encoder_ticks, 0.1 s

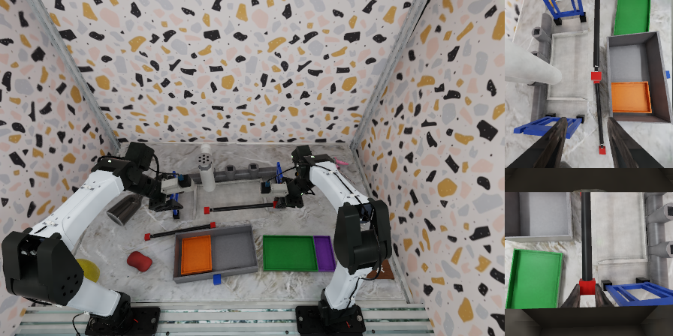R joints 10 102 81 -62 -27 -84, 333 -164 133, 3 47 -88, 99 9 8, 22. L joints -10 88 76 -59 30 70, 310 160 195, 18 -54 -82, -98 -11 -14, 52. Camera -128 -58 873, 64 -2 -77, -1 -100 1
2167,3206,2971,1340,1737,1090,22,1932,3052,2910,1371,2390,2847,52

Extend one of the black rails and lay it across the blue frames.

2202,3197,3007,1343,1751,1133,0,1932,3052,2910,1371,2390,2847,52
